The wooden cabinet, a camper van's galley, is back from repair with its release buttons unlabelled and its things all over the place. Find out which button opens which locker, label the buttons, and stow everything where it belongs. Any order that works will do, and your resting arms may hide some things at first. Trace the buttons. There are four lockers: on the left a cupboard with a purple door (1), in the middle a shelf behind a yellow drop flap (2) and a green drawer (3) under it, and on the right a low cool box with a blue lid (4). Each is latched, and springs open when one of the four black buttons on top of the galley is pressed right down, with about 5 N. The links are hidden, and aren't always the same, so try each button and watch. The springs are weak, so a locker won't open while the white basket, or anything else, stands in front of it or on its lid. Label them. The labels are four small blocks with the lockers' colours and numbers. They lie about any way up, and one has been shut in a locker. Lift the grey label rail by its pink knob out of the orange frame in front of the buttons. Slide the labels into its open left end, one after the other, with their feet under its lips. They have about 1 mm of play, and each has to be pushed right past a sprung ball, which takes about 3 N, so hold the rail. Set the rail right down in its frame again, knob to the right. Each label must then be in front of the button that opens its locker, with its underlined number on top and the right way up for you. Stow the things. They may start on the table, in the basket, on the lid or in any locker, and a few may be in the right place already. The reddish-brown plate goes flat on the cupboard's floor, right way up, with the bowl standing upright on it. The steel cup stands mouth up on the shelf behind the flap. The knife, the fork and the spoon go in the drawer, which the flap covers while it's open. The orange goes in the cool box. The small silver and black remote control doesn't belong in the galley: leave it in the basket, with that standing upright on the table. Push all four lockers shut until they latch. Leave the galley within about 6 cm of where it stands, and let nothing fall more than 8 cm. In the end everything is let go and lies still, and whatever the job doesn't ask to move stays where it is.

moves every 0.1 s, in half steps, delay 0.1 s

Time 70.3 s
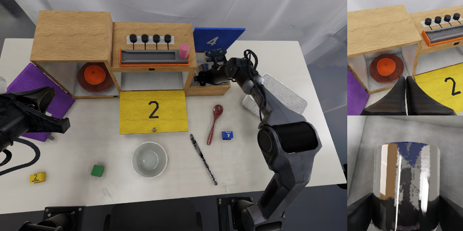C571 R545666343482593533597510524066 L439588291517558580598501479000

R502480500
R502460500
R500452500
R502446500
R504458500
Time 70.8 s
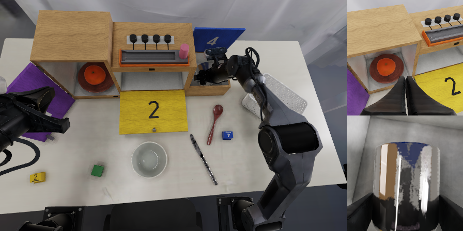C571 R544663343482593532597511524066 L439588291517558580598501479000

R506472500
R506482500
R506484500
R506484500
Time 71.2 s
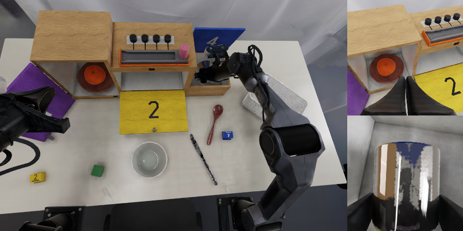C571 R544661343481593532596511524066 L439588291517558580598501479000

R506484500
R506486502
R504490502
R502494502
hold
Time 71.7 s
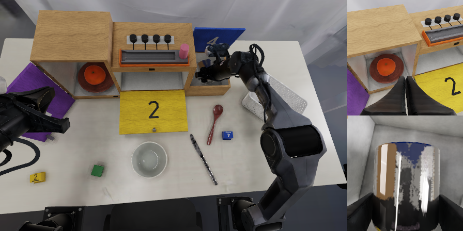C571 R544659343482593532597510524066 L439588291517558580598501479000

hold
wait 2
R510474503512506503490 L508510497505510508540
R520446505522512505490 L516518495509518519540
R520422475534518506490 L531534492518532537540
